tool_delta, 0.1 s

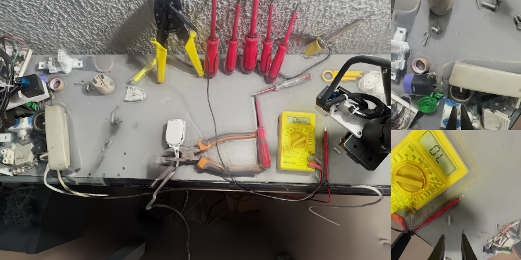R 271 548 94, -5 99 10, 68 -4 73, 18. L -378 526 156, 22 96 15, 34 7 -94, 3. Camera 609, -5 98 21, 100 5 0

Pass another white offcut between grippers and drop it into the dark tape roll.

R488497513500494503501 L494495503500499499497
